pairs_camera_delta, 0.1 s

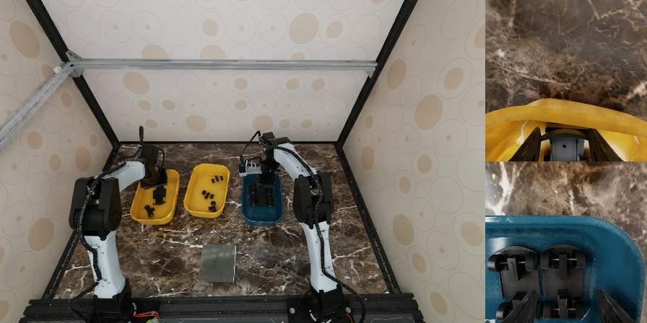R 72 90 992, -27 60 75, 3 -78 63, 59. L -368 93 1021, -11 31 94, 97 -18 17, 47. Camera 866, 2 -65 -76

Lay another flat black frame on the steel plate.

R: position x=-15 y=-23 z=-40 rotation rx=-1.4 ry=+0.1 rz=+3.2 grip=-1 | L: position x=+0 y=-2 z=-4 rotation rx=-0.5 ry=+0.0 rz=+0.0 grip=-7
